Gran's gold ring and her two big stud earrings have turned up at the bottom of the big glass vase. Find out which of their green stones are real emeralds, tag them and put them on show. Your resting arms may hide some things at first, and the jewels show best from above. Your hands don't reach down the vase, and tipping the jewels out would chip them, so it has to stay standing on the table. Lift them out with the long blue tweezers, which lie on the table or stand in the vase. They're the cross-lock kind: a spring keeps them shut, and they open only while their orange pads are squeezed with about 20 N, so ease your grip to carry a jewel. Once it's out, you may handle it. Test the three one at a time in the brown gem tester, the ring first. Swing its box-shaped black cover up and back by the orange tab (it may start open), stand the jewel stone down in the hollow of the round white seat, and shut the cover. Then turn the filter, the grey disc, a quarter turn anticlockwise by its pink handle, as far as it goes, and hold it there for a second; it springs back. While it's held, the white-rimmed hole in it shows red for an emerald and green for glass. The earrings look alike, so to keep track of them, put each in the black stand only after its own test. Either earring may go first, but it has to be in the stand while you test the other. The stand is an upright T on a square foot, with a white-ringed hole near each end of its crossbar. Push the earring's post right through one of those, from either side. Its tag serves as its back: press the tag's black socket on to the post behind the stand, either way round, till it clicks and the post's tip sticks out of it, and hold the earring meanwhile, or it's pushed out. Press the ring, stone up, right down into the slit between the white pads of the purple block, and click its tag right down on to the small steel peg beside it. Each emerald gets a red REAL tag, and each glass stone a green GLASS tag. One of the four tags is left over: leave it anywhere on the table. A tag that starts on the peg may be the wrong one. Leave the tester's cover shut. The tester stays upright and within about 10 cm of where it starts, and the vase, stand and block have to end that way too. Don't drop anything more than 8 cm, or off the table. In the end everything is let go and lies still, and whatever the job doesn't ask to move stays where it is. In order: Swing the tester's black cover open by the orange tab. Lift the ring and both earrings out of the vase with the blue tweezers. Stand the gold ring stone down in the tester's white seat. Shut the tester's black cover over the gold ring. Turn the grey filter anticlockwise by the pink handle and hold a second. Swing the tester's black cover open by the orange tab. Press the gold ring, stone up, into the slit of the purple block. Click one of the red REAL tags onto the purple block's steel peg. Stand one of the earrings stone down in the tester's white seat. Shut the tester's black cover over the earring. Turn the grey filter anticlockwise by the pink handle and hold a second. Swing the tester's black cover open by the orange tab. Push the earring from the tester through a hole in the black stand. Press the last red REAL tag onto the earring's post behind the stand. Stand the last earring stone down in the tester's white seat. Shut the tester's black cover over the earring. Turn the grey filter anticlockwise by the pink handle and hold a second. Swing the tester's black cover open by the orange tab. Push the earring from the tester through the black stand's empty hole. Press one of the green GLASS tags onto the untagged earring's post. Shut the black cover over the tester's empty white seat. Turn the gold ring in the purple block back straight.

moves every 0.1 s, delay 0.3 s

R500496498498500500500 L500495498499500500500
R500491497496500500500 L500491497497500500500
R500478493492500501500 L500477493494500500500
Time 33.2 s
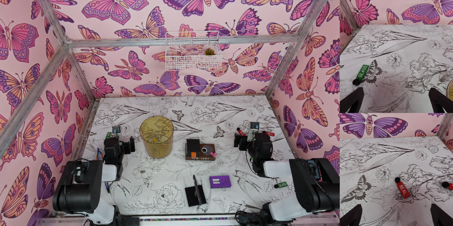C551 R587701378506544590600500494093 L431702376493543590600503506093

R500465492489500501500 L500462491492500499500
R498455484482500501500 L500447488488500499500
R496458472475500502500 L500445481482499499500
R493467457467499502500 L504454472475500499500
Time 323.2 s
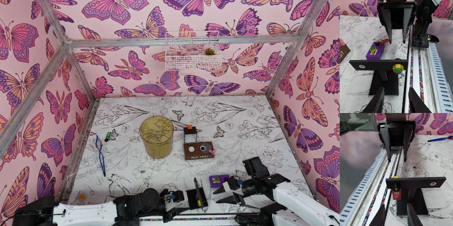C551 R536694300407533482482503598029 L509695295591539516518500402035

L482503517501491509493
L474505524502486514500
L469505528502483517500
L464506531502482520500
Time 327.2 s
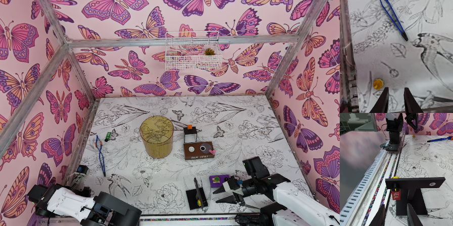C551 R536694300407533482482503598029 L403705310502588548599505487022

L490500497505497495500
L493499498505497495500
L495498500505498496500
L498497501505498496500
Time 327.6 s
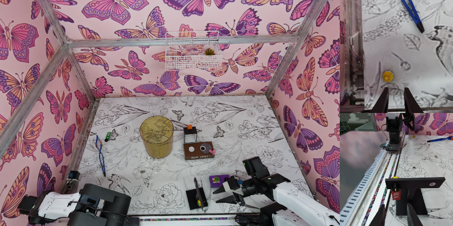C551 R535694300407533482482503598029 L396708306499587549600504494022

L498497502504499496500
L498496502504499495500
L498497502505498495500
L499497501505498495500
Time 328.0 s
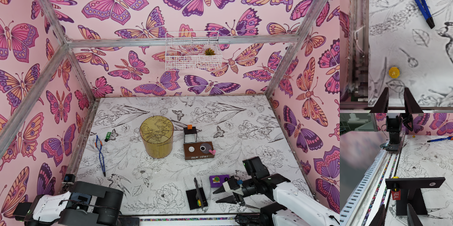C551 R535694300407533482482503598029 L393710304498587549600504498022

L502496503505499495500
L505495505504500495500
L506494506504501495500
L506494506504501496500
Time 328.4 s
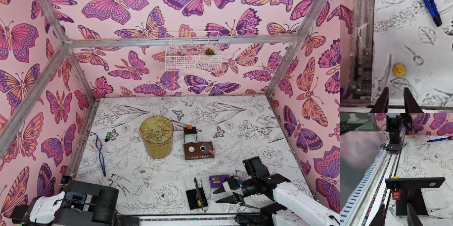C551 R535694300407533482482503598029 L391711303497587549600503501022

L506494506504501495500
L507495505504501495500
L507497504503500496500
L506499502502500497500
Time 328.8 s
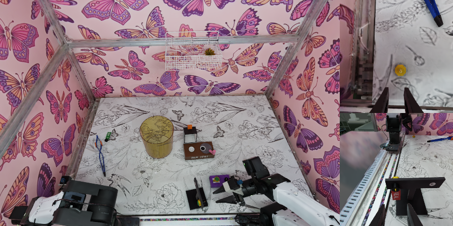C551 R535694300407533482482503598029 L390710303497586550600503501022

L504500501
L502500500
hold
hold
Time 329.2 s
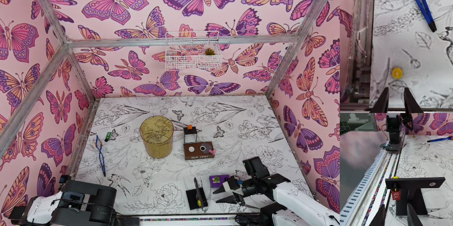C551 R535694300407533482482503598029 L391709304500585553600500501022

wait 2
L499504501
L499508503
L500514506
L501519508
L501519509
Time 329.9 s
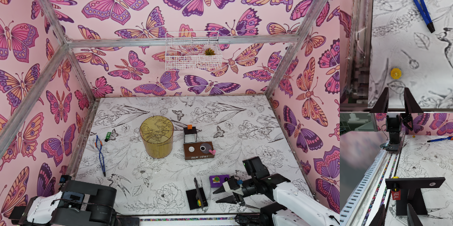C551 R535694300407533482482503598029 L392709304500585553600499501022

L499514506
L497512505
L498511505
L500513505
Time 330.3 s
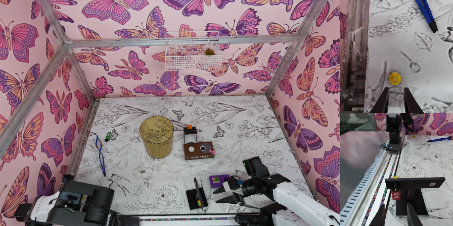C551 R535694300407533482482503598029 L392713307501585553600499500022

L501513505
L501512504
L500511504
L500509503
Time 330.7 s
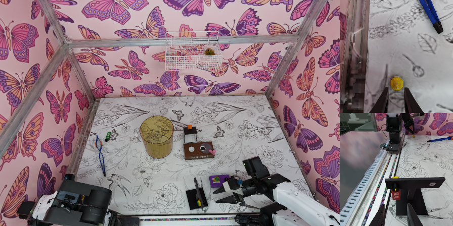C551 R535694300407533482482503598029 L392715308500585553600500500022

L500507502
L501506500
L502506500
L503506499
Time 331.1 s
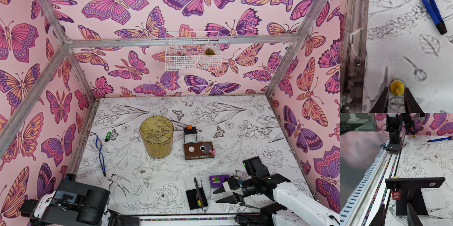C551 R535694300407533482482503598029 L391717309500584554600500501022

L503506499
L502505499
L501503499
L500502499
